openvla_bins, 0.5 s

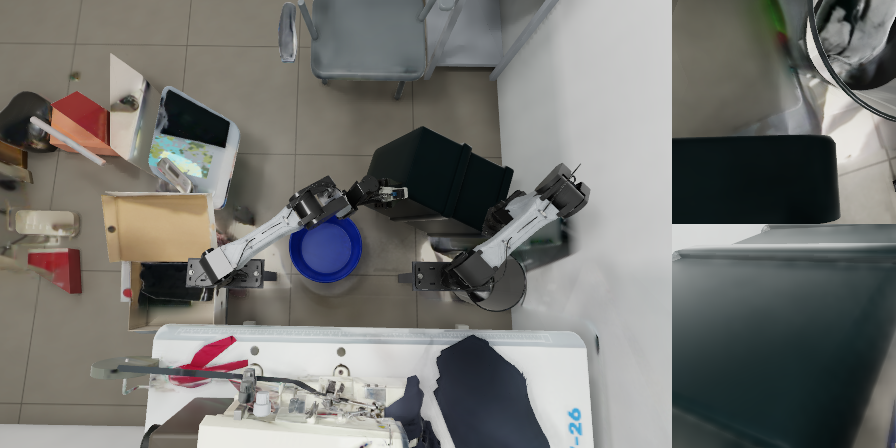R 222 -115 1235, 89 -16 42, 12 99 12, 51. L 571 17 1298, 24 23 94, -34 93 -14, 0. Camera 1705, 0 -16 -99

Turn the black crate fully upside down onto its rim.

153 135 119 132 129 135 141 147 134 132 130 121 128 1
